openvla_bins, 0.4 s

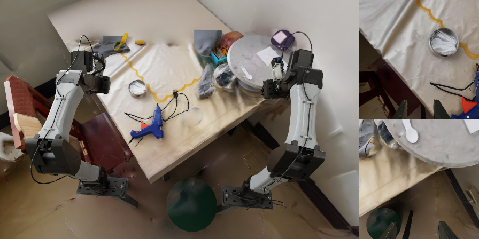R 355 -109 851, -5 3 100, 100 -5 5, 49. L -314 -142 902, 7 -8 99, 99 11 -6, 31. Camera 956, 0 -46 -89

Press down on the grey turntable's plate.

121 80 175 133 110 99 134 154 100 203 140 131 134 83
